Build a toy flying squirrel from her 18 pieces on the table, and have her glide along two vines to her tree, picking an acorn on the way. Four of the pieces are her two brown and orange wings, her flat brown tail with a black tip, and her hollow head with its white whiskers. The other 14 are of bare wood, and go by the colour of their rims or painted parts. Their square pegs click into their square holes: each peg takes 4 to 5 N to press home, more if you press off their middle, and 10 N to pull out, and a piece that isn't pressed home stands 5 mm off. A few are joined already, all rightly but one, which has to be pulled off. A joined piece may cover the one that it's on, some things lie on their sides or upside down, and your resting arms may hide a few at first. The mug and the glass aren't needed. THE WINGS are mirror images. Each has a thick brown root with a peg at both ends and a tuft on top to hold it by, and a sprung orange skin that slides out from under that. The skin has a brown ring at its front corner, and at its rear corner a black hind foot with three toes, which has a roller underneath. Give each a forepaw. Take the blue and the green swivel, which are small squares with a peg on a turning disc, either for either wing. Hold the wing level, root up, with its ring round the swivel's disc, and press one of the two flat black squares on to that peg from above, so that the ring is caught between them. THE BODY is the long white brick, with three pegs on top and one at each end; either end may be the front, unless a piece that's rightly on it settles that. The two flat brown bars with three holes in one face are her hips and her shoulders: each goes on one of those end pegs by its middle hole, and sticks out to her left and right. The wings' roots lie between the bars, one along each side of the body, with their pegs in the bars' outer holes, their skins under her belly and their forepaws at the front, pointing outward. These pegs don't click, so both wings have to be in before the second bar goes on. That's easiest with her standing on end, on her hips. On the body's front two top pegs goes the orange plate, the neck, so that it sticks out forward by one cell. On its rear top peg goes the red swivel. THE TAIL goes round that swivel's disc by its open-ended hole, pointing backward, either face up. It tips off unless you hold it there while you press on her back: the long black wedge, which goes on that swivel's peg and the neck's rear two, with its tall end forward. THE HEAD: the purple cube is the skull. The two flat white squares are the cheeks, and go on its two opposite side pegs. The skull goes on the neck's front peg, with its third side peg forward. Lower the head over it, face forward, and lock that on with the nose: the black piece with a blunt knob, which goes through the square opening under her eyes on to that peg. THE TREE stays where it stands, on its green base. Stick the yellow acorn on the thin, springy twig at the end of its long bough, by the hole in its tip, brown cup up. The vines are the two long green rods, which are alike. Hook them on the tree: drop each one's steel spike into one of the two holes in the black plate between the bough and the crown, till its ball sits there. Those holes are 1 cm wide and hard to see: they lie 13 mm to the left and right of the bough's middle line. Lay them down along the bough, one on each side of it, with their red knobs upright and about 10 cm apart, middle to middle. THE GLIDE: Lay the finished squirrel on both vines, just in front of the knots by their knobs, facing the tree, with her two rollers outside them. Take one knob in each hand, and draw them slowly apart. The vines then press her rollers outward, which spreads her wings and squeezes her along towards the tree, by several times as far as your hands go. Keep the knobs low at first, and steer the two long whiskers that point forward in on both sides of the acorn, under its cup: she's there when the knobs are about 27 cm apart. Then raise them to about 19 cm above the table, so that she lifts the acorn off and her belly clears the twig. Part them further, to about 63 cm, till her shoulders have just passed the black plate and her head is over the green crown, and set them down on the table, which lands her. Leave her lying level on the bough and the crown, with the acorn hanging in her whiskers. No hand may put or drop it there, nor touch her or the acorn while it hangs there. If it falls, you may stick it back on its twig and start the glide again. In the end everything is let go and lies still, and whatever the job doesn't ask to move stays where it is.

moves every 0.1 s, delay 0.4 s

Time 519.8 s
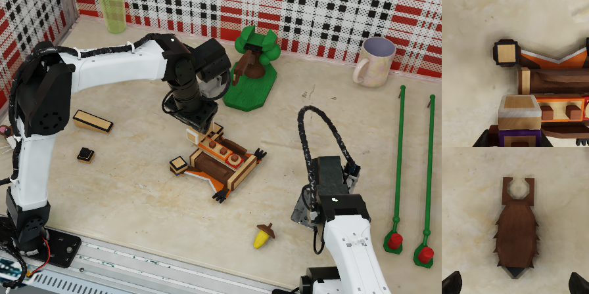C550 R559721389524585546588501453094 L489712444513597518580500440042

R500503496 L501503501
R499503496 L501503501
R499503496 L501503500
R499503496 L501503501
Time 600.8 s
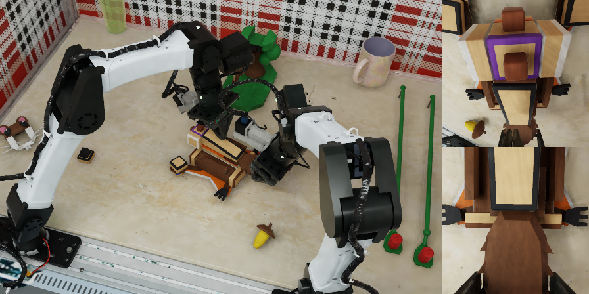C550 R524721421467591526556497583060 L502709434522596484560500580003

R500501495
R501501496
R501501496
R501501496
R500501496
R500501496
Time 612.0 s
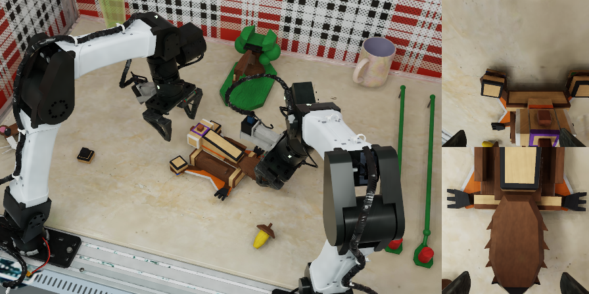C550 R527717418468592523556498583079 L475711443516597484558504581085

R497489503501499504500 L430500516508511503500
R497489503501499504500 L429500513508511503500
R497489503501499504500 L428501509508512504500
R497489503501499504500 L427502506508512504500
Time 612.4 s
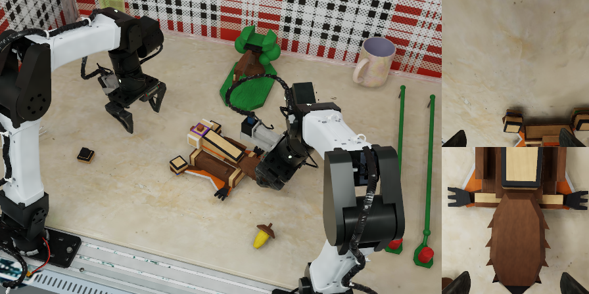C550 R527717417468592523556499583079 L453713450513598487561502579085

R496490502501499504500 L427501504508512505500
R495493501501499503500 L427502504508512505500
R496496499 L427502503508512505500
R497496499 L427502503507512506500
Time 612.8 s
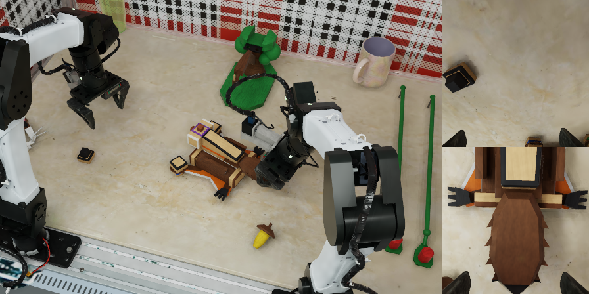C550 R528717418468592523556499583079 L431715454511599489564501577085

R497496500 L426502503507513506500
R497496500 L427502503507513507500
R497497500 L433503502506513507500
R497497500 L440504501505512506500
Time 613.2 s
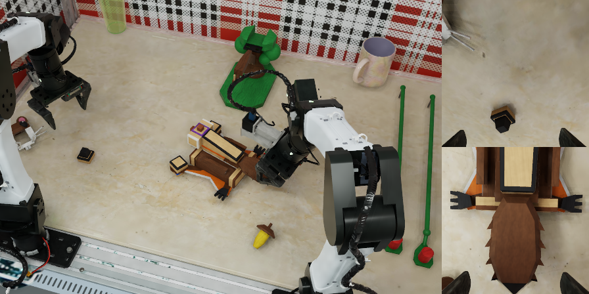C550 R527715418466591523555499583079 L408717455508599493567500574085

R497497500 L457504501503511505500
R497497500 L469504502503509505500
R497497500 L482500504503508504500
R498497500 L489497505503506504500
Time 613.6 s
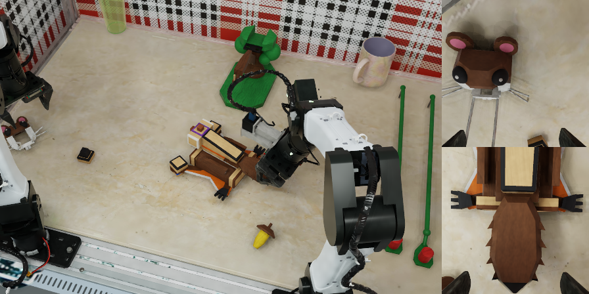C550 R527715418466591523555499583079 L385718456504600498571499571085

R498498500 L493497504503504503500
L493497504503502503500
L493497504503502503500
L493497503502501503500
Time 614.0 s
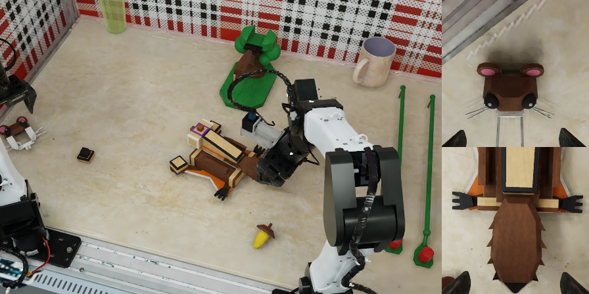C550 R527715418466591524555499583079 L377720455503600498575499566085

L493497503502501503500
L493496503502501503500
L493496503502501503500
L493496503503501503500
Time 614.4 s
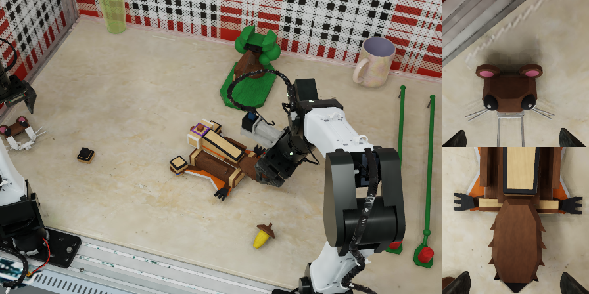C550 R527715418465591524555499583079 L377720456503600498576499565085

L494496502502501503500
L494497502502501503500
L494497502502501503500
L494497502502501503500
L494497502502501503500
L494497502502501503500
L494497502502501503500
L495497501502500503500
L497497501
L498497501
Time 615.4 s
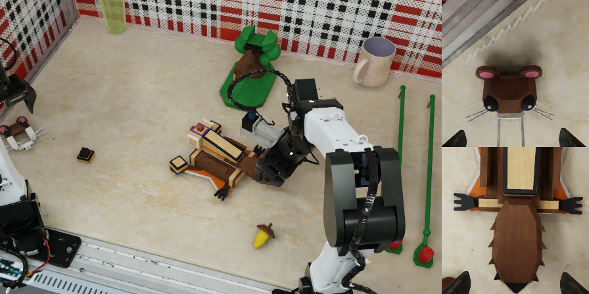C550 R527715418465591524555499583079 L377720456502600498577499564085

L499497500
L499497500
L499497500
L500497500
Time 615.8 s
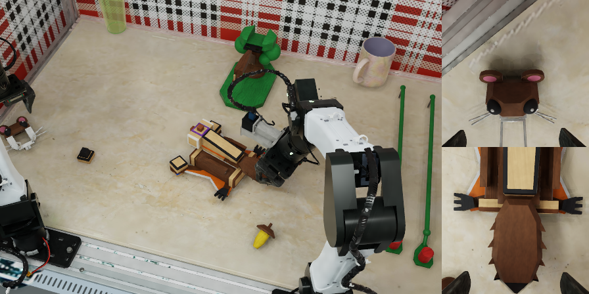C550 R527715418465591524555499583079 L376720456501600499577500564085

L500497500
L499501500
L499504501
L498514501
L499521500
L499521499
L499521499
L499519500
L499519499
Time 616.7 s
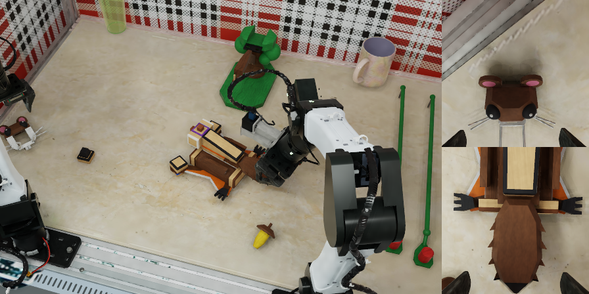C550 R527715418465591524555499583079 L375721457500600501577500564085

L499515498
L499513498
L500513498
L500514497
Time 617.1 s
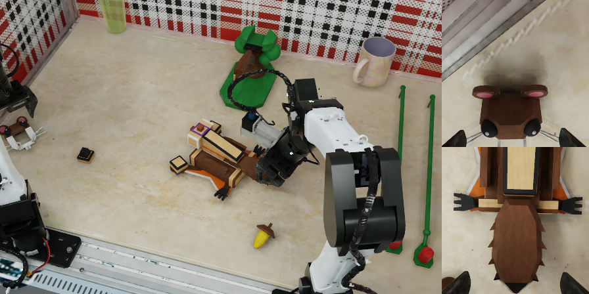C550 R527715418465591524555499583079 L375726458500600501577500564085

L500514496
L501512496
L501511496
L501509496
